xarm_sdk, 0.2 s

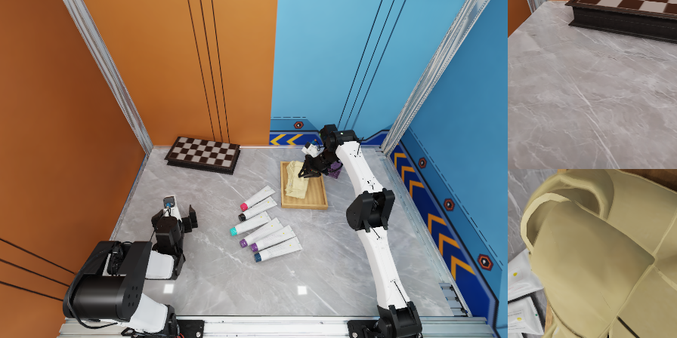R 521 -130 74, 5 55 -83, 12 -83 -54, 11. L 361 345 72, 92 23 -32, 22 -97 -8, 96. Camera -54 57 797, 64 1 -77, 0 -100 -1
right.set_servo_cartesian([520.6, -130.1, 74.2, -146.8, -6.3, 3.9])
right.set_gripper_position(101)
left.set_servo_cartesian([360.7, 344.8, 71.6, -166.5, -70.6, 0.0])
left.set_gripper_position(850)

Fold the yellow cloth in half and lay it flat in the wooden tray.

right.set_servo_cartesian([520.5, -136.0, 72.3, -145.8, -6.4, 2.5])
right.set_gripper_position(0)
left.set_servo_cartesian([360.8, 344.8, 71.8, -166.5, -70.7, 0.0])
